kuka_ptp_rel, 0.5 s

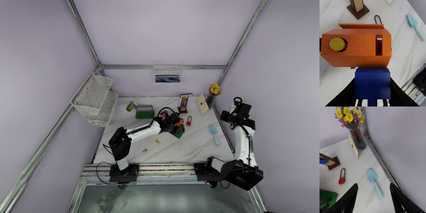R joints -26 65 67 -48 0 1, 291 -442 264, 63 -31 -71, -44 -90 0, 66. L joints -56 101 80 -37 -5 -20, 260 -60 155, 36 -40 -84, -59 -80 12, 56. Camera -125 63 892, 63 -2 -77, -1 -100 1

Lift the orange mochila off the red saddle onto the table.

R: GRIP(66.8)
L: PTP_REL {A1 0.13, A2 0.09, A3 0.21, A4 -0.33, A5 0.03, A6 -0.04}
L: GRIP(14.7)
